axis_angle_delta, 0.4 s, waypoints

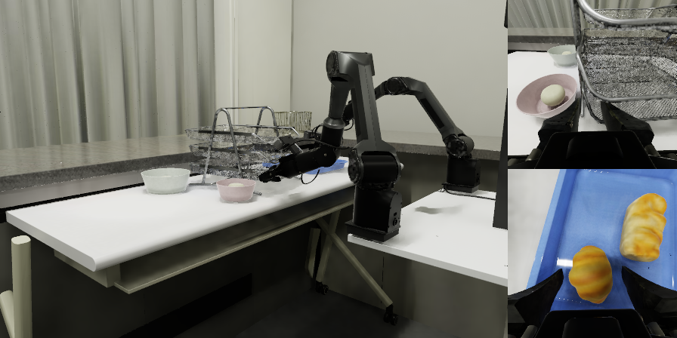R 538 -267 27, 50 7 -86, 12 -99 -1, 93. L 410 172 61, 91 16 -38, 17 -99 0, 35. Camera -384 1097 301, 66 -73 -18, -74 -68 0

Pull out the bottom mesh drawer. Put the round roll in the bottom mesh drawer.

right position: 0.0 0.0 0.0; gripper: 5.4
left position: 0.0 0.0 0.0; gripper: 1.2
